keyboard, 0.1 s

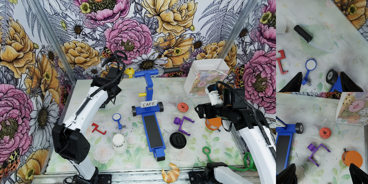R 343 597 394, -14 74 65, 98 1 21, 94. L -163 629 503, -21 84 51, 69 -24 69, 68. Camera 860, 0 77 64, 100 0 0

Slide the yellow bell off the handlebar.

L> d10 r7 i2 e3 j2 z3
